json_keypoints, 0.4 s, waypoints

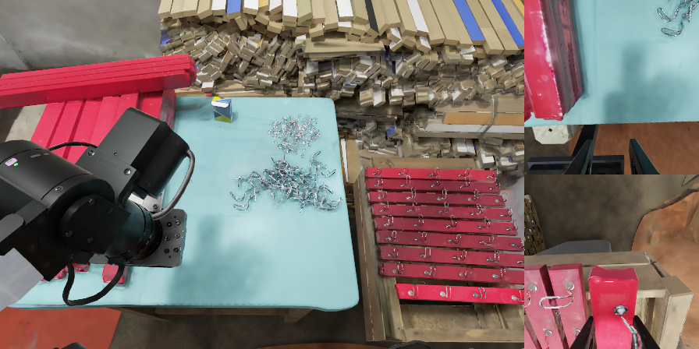R 167 -664 -231, 1 -3 -100, -100 6 -2, 35. L 181 149 135, 16 0 -99, -3 -100 -1, 34. Camera 56 5 569, 48 1 -88, 1 -100 0
{"right": {"points": [165.5, -660.6, -111.3, 194.5, -665.3, -230.8, 140.1, -662.2, -231.7]}, "left": {"points": [161.6, 149.1, 253.9, 180.2, 122.5, 135.3, 181.7, 176.5, 135.7]}}

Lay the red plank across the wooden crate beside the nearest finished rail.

{"right": {"points": [162.2, -652.3, -122.3, 171.6, -652.5, -242.3, 151.6, -651.6, -242.2]}, "left": {"points": [161.8, 148.7, 253.8, 180.7, 122.2, 135.2, 181.8, 176.5, 135.6]}}
